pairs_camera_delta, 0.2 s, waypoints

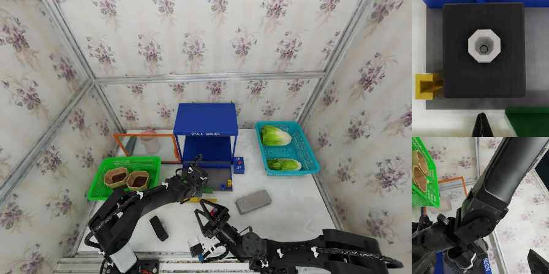R -17 240 593, -73 -61 30, 23 -64 -73, 95. L -65 252 861, 3 25 97, 100 2 -3, 0. Camera 860, -3 -66 -75

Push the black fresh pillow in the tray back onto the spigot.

R: position x=+0 y=+0 z=+0 rotation rx=+0.0 ry=+0.1 rz=+0.0 grip=+1 | L: position x=+3 y=-1 z=+6 rotation rx=+0.4 ry=+0.4 rz=-0.3
